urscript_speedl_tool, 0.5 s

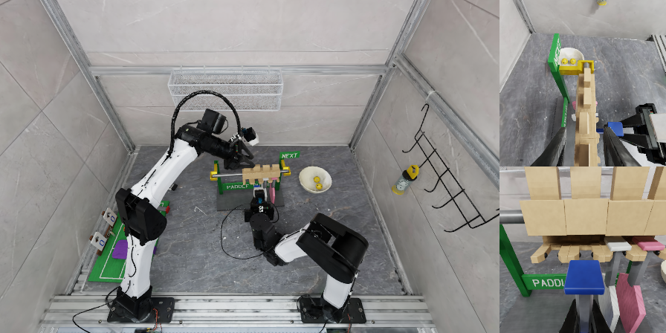R 24 747 476, -8 10 99, 100 0 8, 12. L 1 610 533, 81 58 6, 8 -1 -100, 36. Camera 890, 0 77 64, 100 0 0

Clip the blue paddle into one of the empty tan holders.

speedl(in_tool([0.000, 0.000, -0.001, 0.00, 0.00, 0.00]), a=5) # right
rq_move(255) # right
speedl(in_tool([-0.001, 0.002, 0.002, -0.01, 0.00, -0.01]), a=5) # left
rq_move(158) # left
